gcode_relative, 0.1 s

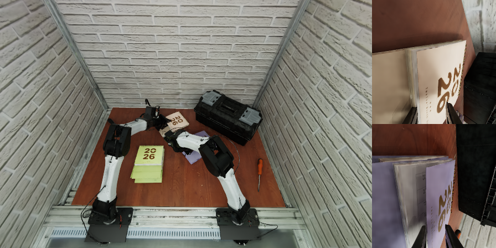R 378 -121 69, 50 -60 -63, 37 -50 78, 24. L 575 73 28, 50 -61 -62, 35 -51 78, 31. Camera -130 -50 876, 63 0 -77, 0 -100 1

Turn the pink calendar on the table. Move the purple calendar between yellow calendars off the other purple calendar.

T1 G91 G1 X3.1 Y-5.4 Z7.7 A-0.8 B-0.6 C0.1 S0.0
T2 G91 G1 X2.7 Y-6.5 Z10.0 A0.0 B0.0 C0.0 S19.6
